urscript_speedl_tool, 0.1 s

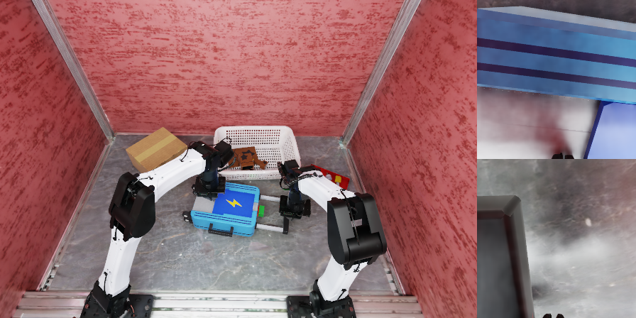R 204 824 417, 4 100 -2, 98 -4 -18, 0. L -83 788 476, 2 100 1, 100 -2 -2, 0. Camera 882, 1 77 64, 100 -1 0

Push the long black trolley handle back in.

speedl(in_tool([0.006, -0.089, 0.001, 0.09, -0.01, -0.06]), a=5) # right
rq_move(255) # right
speedl(in_tool([0.000, 0.000, 0.000, 0.00, 0.00, 0.00]), a=5) # left
rq_move(255) # left
